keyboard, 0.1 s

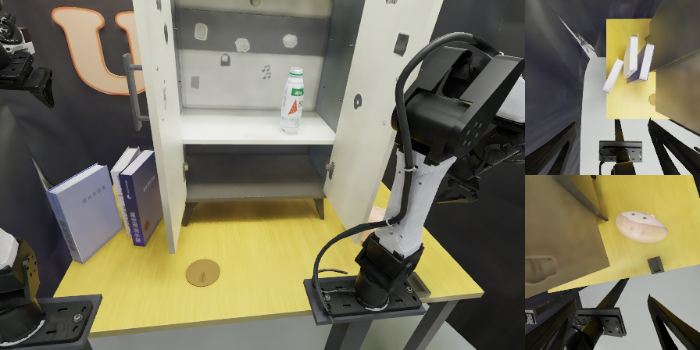R 400 342 542, -29 87 39, 92 37 -14, 91. L -454 193 538, -7 89 45, 99 1 14, 92. Camera 683, 4 52 85, 100 -7 0

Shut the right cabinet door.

R> d1 f10 w15 i1 q3 j3
